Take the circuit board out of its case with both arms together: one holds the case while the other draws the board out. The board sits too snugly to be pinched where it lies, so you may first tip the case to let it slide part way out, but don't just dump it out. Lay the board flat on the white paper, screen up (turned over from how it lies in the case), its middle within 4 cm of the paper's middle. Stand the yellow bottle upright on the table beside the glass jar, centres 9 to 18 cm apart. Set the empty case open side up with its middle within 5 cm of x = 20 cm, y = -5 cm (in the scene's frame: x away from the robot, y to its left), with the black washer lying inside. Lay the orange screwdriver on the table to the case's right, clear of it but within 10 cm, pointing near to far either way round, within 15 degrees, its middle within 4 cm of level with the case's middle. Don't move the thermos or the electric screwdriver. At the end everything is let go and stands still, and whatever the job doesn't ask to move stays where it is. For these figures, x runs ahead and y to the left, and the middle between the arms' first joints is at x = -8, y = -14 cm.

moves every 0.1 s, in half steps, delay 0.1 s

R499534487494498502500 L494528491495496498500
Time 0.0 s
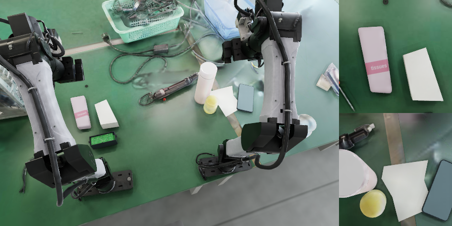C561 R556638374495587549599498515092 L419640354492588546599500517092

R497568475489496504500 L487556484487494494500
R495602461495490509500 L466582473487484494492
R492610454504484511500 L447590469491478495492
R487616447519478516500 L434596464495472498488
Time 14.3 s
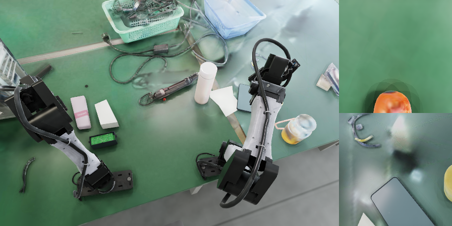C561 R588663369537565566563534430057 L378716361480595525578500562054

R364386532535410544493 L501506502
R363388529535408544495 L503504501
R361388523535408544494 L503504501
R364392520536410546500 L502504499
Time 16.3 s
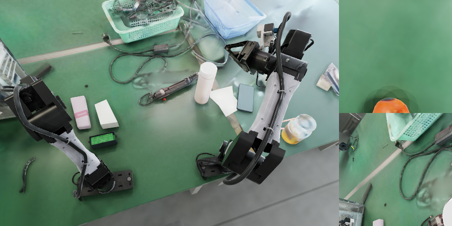C561 R547632375436532570556581515042 L377716363479594527578500562022

L504502494
L504502494
L505502496
L505502496
L503502497
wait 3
L507484495
L510466494
L532434489503504501490
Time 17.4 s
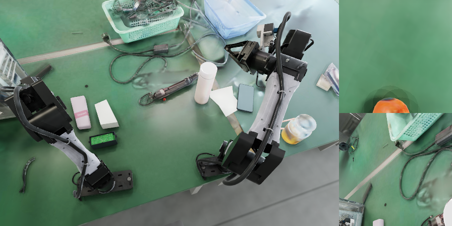C561 R547631375436532570556581515042 L379716361481595525578499562022

L545406495507506506490
L567388506513512510490
L587388517515516511490
L608410522512518508490
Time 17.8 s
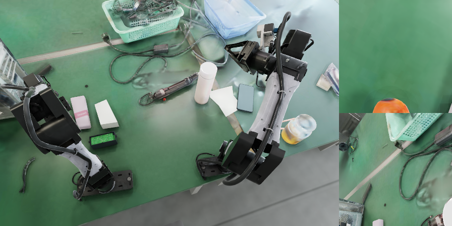C561 R547632375436532570556581514042 L391706355485596523581499558022

L617428522509516507490
L621442527512514508490
L621448529512512508490
L624454530511512506490
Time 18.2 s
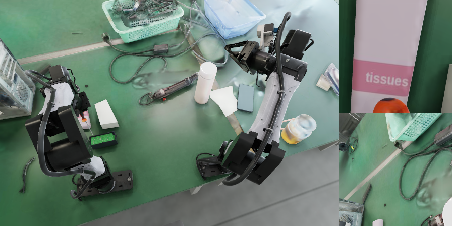C561 R547632375436532570556581514042 L414698356489596525589499545022

L625460532513510506490
L629466533513508506490
L632468534514508503490
L634472535514506503490
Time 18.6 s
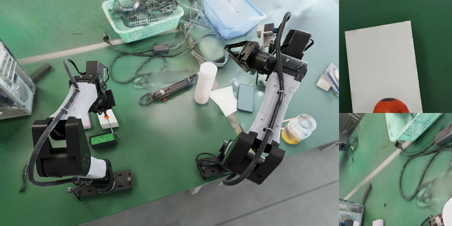C561 R547632375436532570556581514042 L438695358491596526595500531022

L637474542516506502490
L638488544513506501490
L640498543513506501490
L632522540511504500490
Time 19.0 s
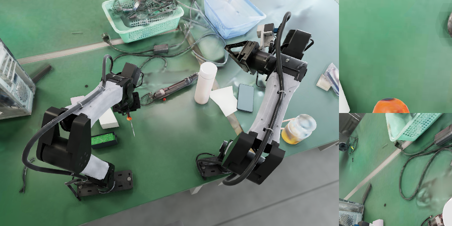C561 R547632375436532570556581514042 L461697357493596526598503519022

L627538538513504499490
L602550535513498499490
L582554534514496499490
L555540536516494496490
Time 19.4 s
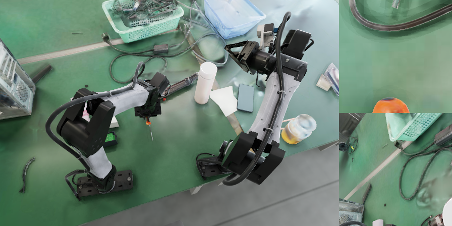C561 R547632375436532570556581514042 L480708358493596525599504513022

L534532532514494497490
L519522525512494497490
L513516523510496498490
L515508522508498499490
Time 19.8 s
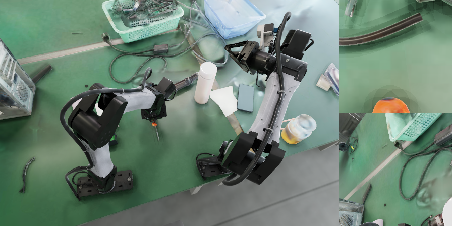C561 R547632375436532570556581514042 L484715360494596529599502514022

L515502522508498499490
L515498522508498499490
L515498522508498499490
L515498522508498499490
L515498522508498499490
L515498522508498499490
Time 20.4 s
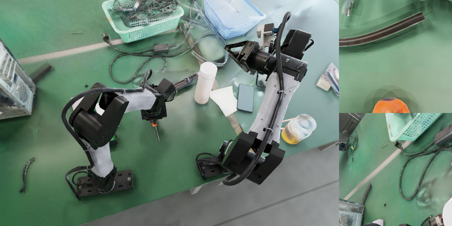C561 R547632375436532570556581514042 L484716360494596529599502515022

L513498523508498499490
L513498523508498499525
L515498522508500499525
L511496517506500500516
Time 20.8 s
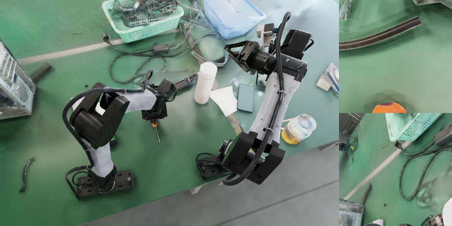C561 R547632375436532570556581514042 L484717361494595530599502515038

L510490515
L510490513
L509492512
L507492508
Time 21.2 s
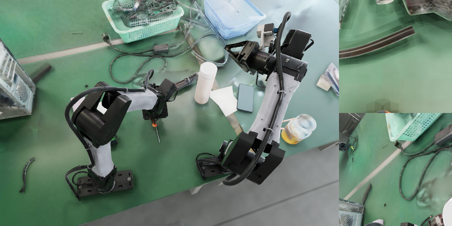C561 R547632375436532570556581514042 L485717362493595531599502515046

L504494505
L503496501
hold
hold
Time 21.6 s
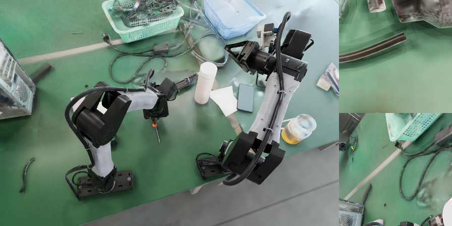C561 R547632375436532570556581514042 L486716363494594532599501515046

L495482493
L492466486501500497500
L473434465501512497500
L459404452503522497500
L436398437499546498507
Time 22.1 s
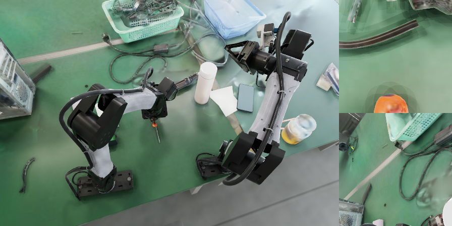C561 R547632375436532570556581514042 L484710360494595532599502514046

L421414430494566502507
L411436432491580506507
L414446435491592506500
L418460436491596506505
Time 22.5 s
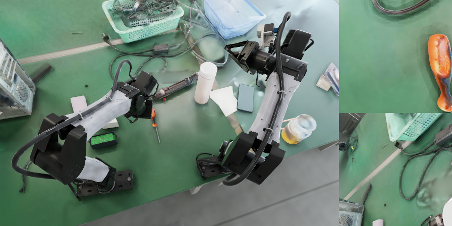C561 R547632375436532570556581514042 L470694351501595532599503489055

L423470436491598504500
L430478437491598504505
L436480442492596501500
L441474450497594499505
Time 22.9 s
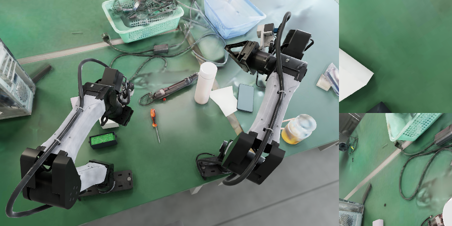C561 R547632375436532570556581514042 L453688342508597522588504453061

L443466460503592497500
L444462468507590495505
L442466467507590495500
L446474468507586495505
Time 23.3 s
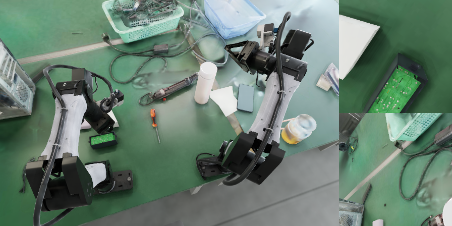C561 R547632375436532570556581514042 L440684334513598512567500425067

L451482468504582494500
L467490472506568493500
L481492480506556493500
L496494489506538493500
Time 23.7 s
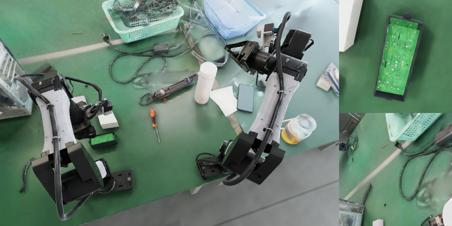C561 R547632375436532570556581514042 L430681328517598505540498408071

L503496497506524493500
L508496499505514491500
L510496498503508492500
L510496498503504492500
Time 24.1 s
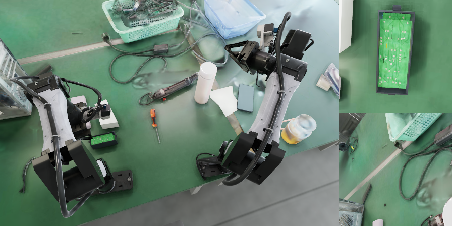C561 R547632375436532570556581514042 L429681327517598504528499404071

L511496500503502492500
L509496501504500494500
L507498501
L504498500
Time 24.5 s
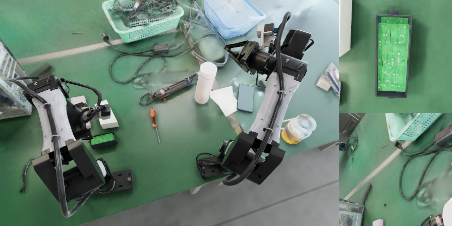C561 R547632375436532570556581514042 L430681327520598504527499404071

hold
hold
hold
hold
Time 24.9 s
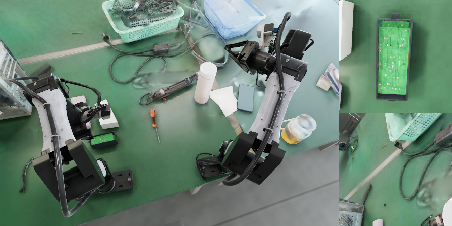C561 R547632375436532570556581514042 L430681327521598505527499404071

L500514494497500499500
L499528487495502498500
L496554484492504497500
L491574482491506495500
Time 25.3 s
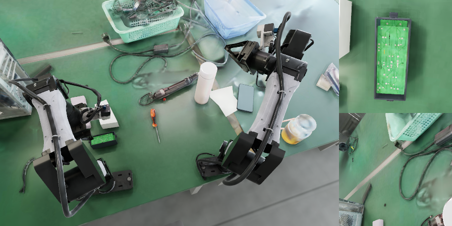C561 R547632375436532570556581514042 L430682327521598505528499404071

L489586483491506495500
L491594482491508495500
L498596484491508495500
L502596484492508497500
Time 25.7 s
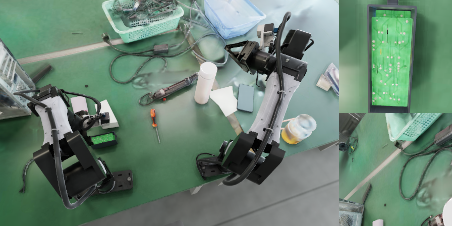C561 R547632375436532570556581514042 L427694326522598505526499404071

L507588486492506497500
L511578489493504499500
L512564491495502498500
L512552493
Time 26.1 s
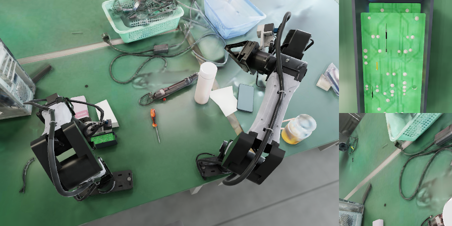C561 R547632375436532570556581514042 L426707327521598506524501403071

L512540493493502499500
L512530493495500498500
L513522489493500499500
L512520487492498497500
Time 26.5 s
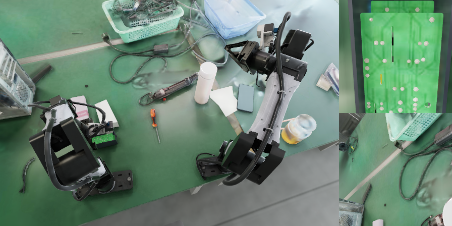C561 R547632375436532570556581514042 L426710328520598507523502403071

L512518487492500497500
L512518487492498497500
L512518487492498497500
L509514490495500498500
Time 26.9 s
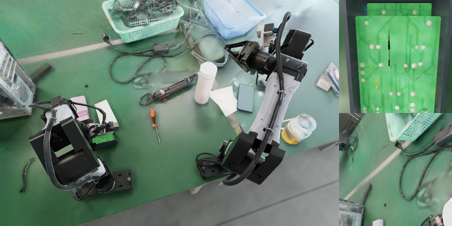C561 R547632375436532570556581514042 L427711328521598506524501403071

L504508494496500500460
L501504497498500501460
L499502498498500501479
L500502496498500501489
